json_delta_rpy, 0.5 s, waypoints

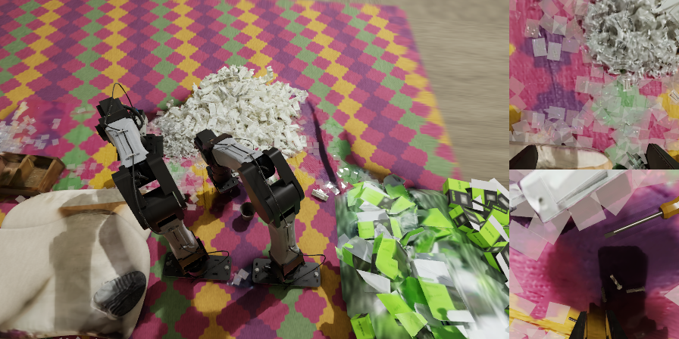R 258 86 32, 4 3 -100, -82 -58 -4, 16. L 309 329 131, 31 4 -95, 17 -99 2, 88. Camera -179 -30 907, 51 1 -86, 7 -100 2

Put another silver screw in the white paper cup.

{"right": {"position": {"x": -8.1, "y": -0.8, "z": -10.4}, "rotation": {"roll": -1.0, "pitch": 1.6, "yaw": 9.5}, "grip": 0.19}, "left": {"position": {"x": 0.2, "y": 0.0, "z": 0.0}, "rotation": {"roll": 0.1, "pitch": 0.0, "yaw": 0.0}}}
